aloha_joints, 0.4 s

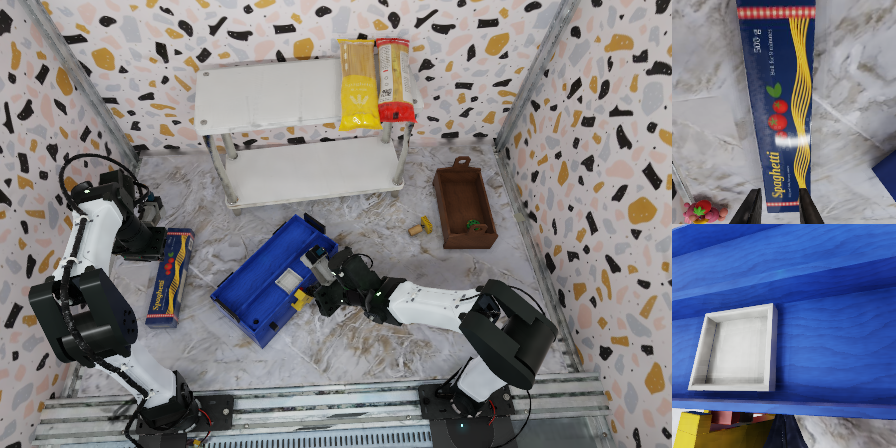R joints 49 91 42 7 -11 13, 246 26 73, 34 68 -65, 71 -64 -29, 0. L joints 15 102 86 -71 0 18, 329 387 119, 6 -1 -100, -7 -100 0, 25. Camera -121 -12 949, 53 -3 -85, -5 -100 0
[0.255, 1.775, 1.494, -1.233, 0.007, 0.319, 0.27, 0.849, 1.593, 0.734, 0.126, -0.195, 0.232, 0.00]

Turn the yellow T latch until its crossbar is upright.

[0.255, 1.775, 1.494, -1.233, 0.007, 0.319, 0.27, 0.855, 1.601, 0.699, 0.147, -0.217, 0.257, 0.00]
